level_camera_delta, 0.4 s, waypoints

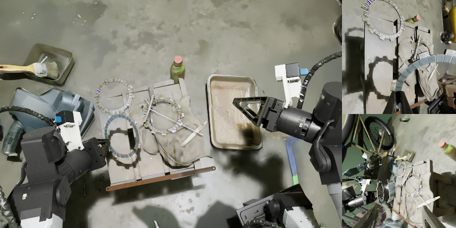R 166 574 193, -80 37 47, 51 83 21, 61. L -160 670 119, 38 75 54, 82 -55 17, 8. Camera 1094, 1 96 28, 100 -1 0

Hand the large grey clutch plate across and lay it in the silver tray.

R474488496490487536499 L552465560523502455492
